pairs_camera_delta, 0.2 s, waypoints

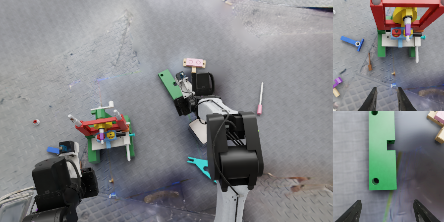R 76 -42 902, -22 -10 97, 89 -44 16, 76. L -231 175 644, -8 -13 99, 99 -16 6, 32. Camera 875, 0 -36 -93

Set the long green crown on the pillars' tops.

R: position x=+0 y=-1 z=+1 rotation rx=+0.0 ry=+0.0 rz=+0.5 grip=-1 | L: position x=+0 y=+0 z=+0 rotation rx=-0.1 ry=+0.0 rz=+0.0 grip=+1
